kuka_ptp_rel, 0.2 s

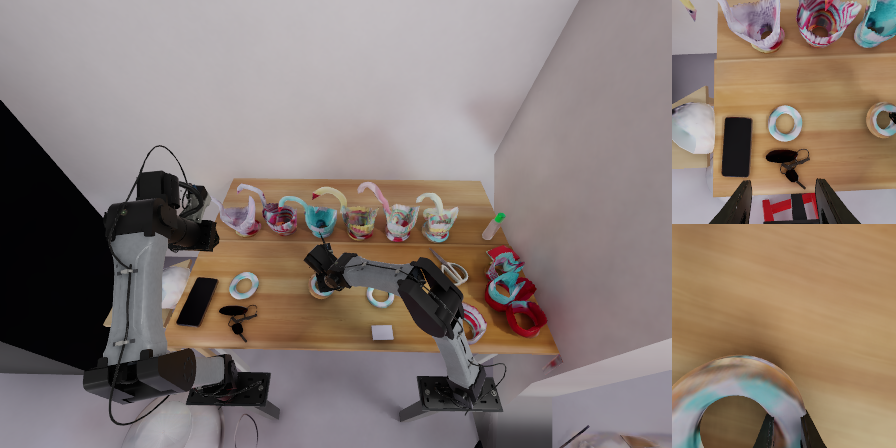R joints 53 123 87 -34 15 35, 321 43 31, 40 9 -91, 27 -96 2, 17. L joints 12 77 99 -85 7 12, 277 349 319, 46 -2 -89, -3 -100 1, 45. Camera -120 24 881, 63 1 -78, 2 -100 1

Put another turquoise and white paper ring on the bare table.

R: PTP_REL {A1 0.02, A2 -0.06, A3 -0.01, A4 -0.18, A5 0.02, A6 0.00}
R: GRIP(13.6)
L: GRIP(45.9)
